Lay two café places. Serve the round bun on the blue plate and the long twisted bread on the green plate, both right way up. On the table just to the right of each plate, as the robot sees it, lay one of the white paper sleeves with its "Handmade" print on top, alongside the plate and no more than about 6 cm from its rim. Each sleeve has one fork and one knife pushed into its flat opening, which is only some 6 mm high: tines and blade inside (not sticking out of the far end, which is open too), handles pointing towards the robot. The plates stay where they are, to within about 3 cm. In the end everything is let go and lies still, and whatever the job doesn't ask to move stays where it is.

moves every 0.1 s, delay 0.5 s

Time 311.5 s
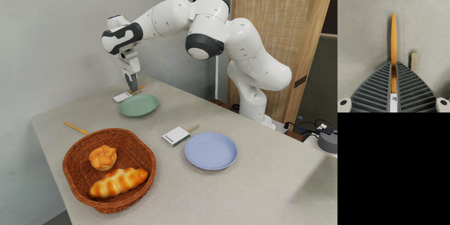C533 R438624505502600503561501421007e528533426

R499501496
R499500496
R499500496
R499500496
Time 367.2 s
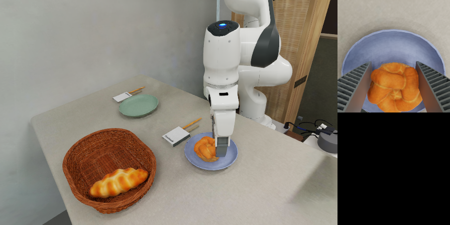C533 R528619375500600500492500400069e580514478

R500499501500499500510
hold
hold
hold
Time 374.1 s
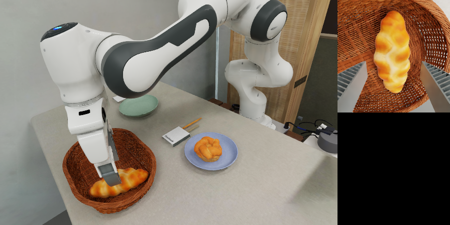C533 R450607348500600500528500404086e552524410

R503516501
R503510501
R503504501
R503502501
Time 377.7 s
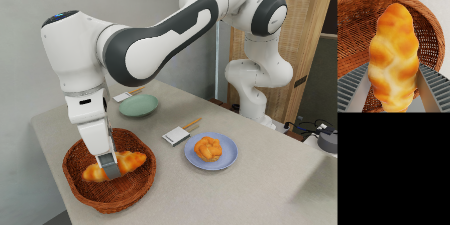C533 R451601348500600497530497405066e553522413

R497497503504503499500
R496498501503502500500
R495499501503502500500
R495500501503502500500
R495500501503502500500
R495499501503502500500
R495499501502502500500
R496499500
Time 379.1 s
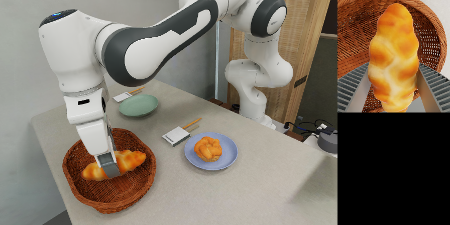C533 R450601348500600498529499404066e553523413

R498500500
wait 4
R498487510
R498475519501502500500
R499474531
R501476541500502500500
R505482547499502499500
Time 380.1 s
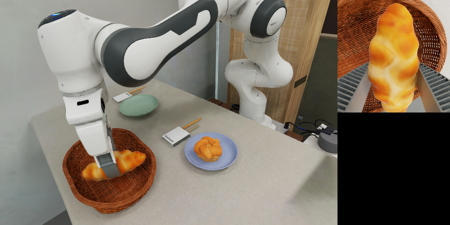C533 R450601348500600499528499404066e552523413

R508489550498502499500
R511496552498501498500
R513500552497500498500
R513503551497500499500
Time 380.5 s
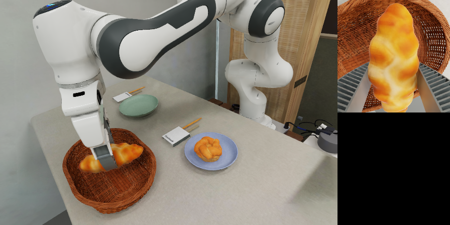C533 R448596353499600501527501404066e552522414

R512504550496499499500
R510504549496498500500
R508505548495498501500
R507505547495498501500
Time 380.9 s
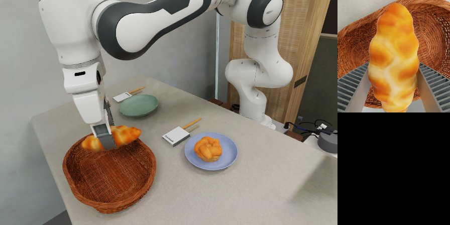C533 R447592368499600503522503403066e554518421

R508506546495497501500
R508506546495497501500
R507506546495497501500
R507506545495497501500
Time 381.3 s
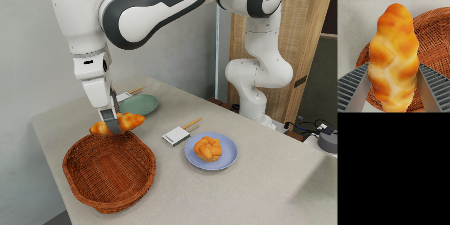C533 R448591384501600504519504402066e557515430

R506506545495497502500
R506507544496497502500
R506507543496498502500
R506508543495497501500
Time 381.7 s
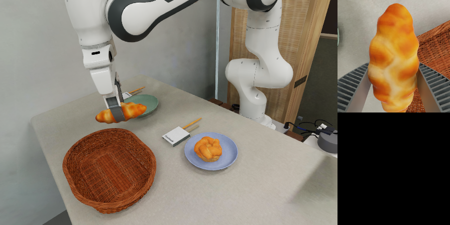C533 R449591399502600504517504401066e560512438

R505508543495497501500
R505508543495497502500
R504508543496497502500
R504508542496497502500
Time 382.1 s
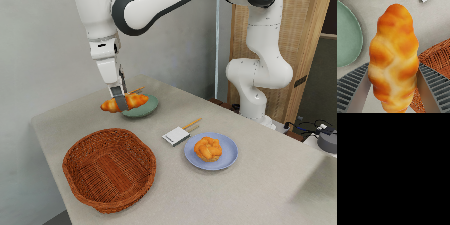C533 R449590415502600504514504401066e563511445

R504509542495497502500
R504511542495497502500
R503514542496497502500
R503516540496497502500
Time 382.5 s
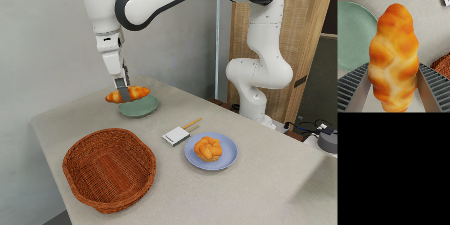C533 R450590430502600504512504401066e566510451

R502528531496497502500
R502540523496497502500
R502548517496497502500
R502553510497497502500
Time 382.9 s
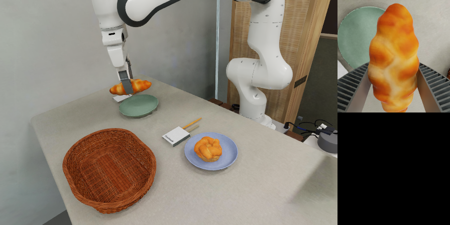C533 R450590445502600503510503401066e568510455

R501552505497497502500
R500547501497497502500
R500542498497497502500
R499536496497496502500
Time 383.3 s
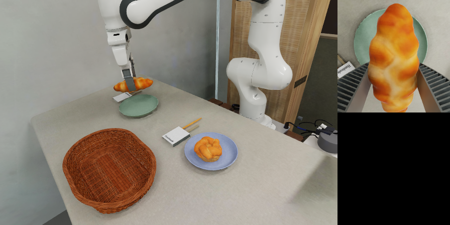C533 R451596457502600503508502400066e569510458

R499531495496496501500
R499527494496496501500
R499524494496497502500
R499519494496497502500
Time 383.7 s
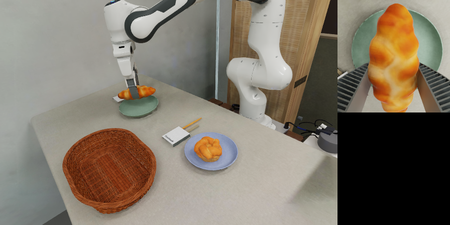C533 R451607460502600503507503400066e568510458

R499518494496497502500
R499518494495497502500
R499520494495497502500
R500520495496497502500
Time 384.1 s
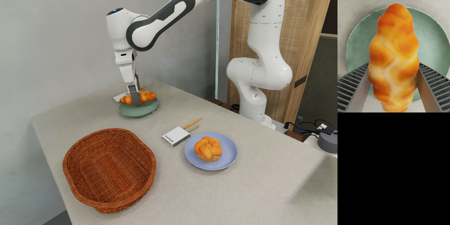C533 R451614460502600504508503400066e567510456

R500518495496497501500
R500514495496497501500
R499512495496497502500
R499510495496497502500
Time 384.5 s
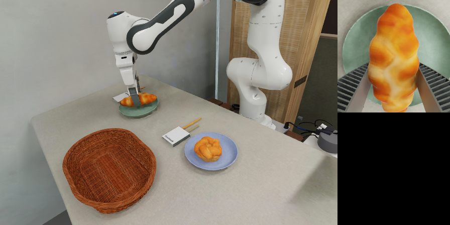C533 R451616460502600504508503400066e566510455

R499510495496497502500
R500510495496497502500
R500510495496497502500
R500510495496497502500
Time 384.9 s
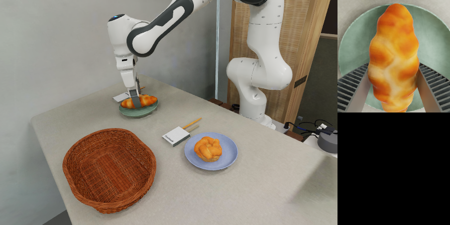C533 R451619460502600503508503400066e565510454

R500510495496497502500
R500510495496497502500
R501509495496498501500
R501506496497498501500
R501502496
R500500496
R500499496
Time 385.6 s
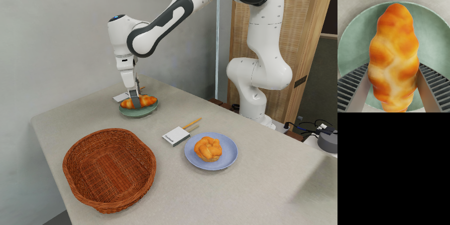C533 R451619460501600503508503400066e565510454

R500499496
R500499496
R500499496
R500499496
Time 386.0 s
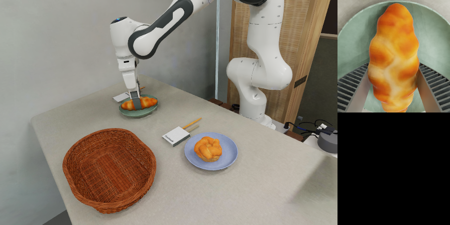C533 R451621460500600501510501400066e565510455

R501499496
R501499496
R501499497
R501499497
R501499498
R501499498
R501499498499500500521
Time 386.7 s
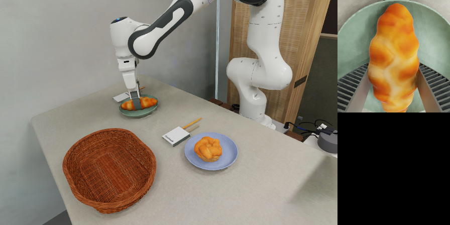C533 R451621460500600500510500401066e565510455

R501499498499500500521
R501499498499500500511
R501499498
R501499498
R501499498
R501487498
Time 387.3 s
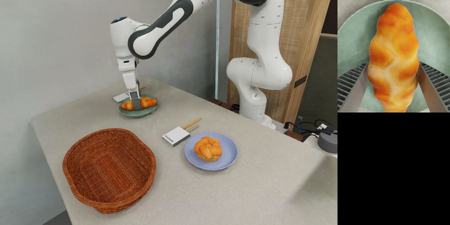C533 R451621459500600500510500401080e565510455

R501474499
R501454500
R504438502
R505429503
R506425503503502498500
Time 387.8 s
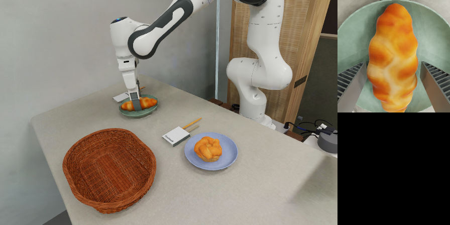C533 R451621459500600500510500401085e565510455

R506437504504503498500
R506450505504503498500
R506470506505503497500
R506485506505503497500
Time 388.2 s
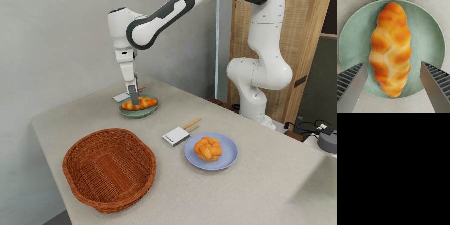C533 R450610458498600497512497401085e568510458

R506494506505504497500
R506497506505503497500
R506497506505503497500
R506497506505503497500
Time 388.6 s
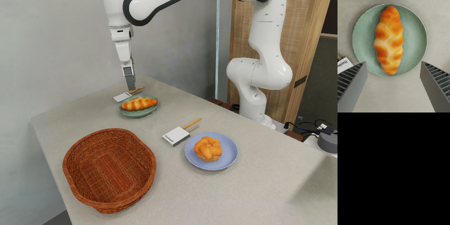C533 R449593457497600495513496401085e572510461

R506497506505503497500
R506497506505503497500
R504496505505503498500
R502496503503503498500
R500498503
R499499504
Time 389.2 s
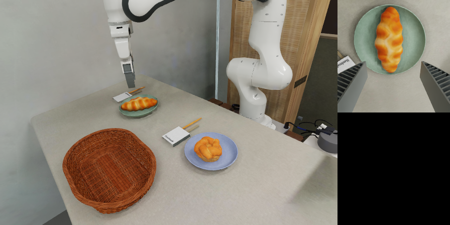C533 R450591458498600496513496401085e572510462

R499500504
R498501504
R498501503
R498501503
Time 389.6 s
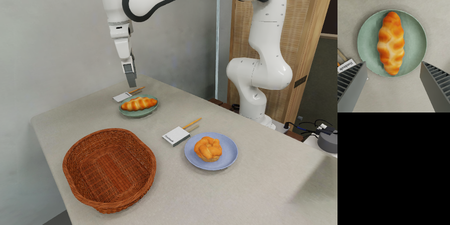C533 R451590458500600499511499401085e572510461

R498501503
R498501503
R498501503
R498501503
R499501502
R499500501
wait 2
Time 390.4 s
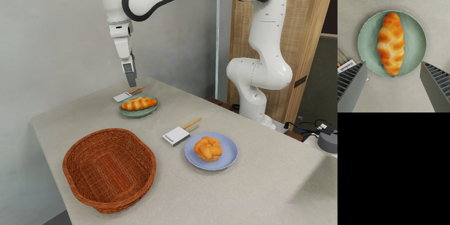C533 R451590458500600499510499401085e572510461

R501499498
R501499498
R501500498
R501500498
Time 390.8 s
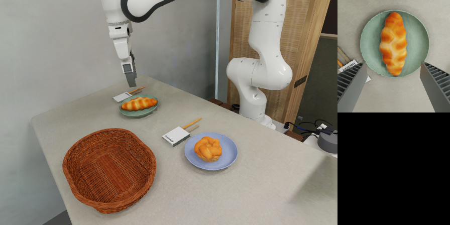C533 R451590459501600500509500400085e571510460

R501500498
R501500498
R501500498
R501500498
R501500498
R501500498
R501500498
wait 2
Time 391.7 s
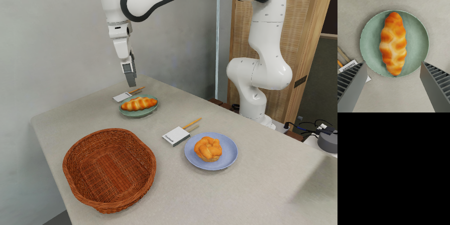C533 R451590459501600500509500400086e571510460

done
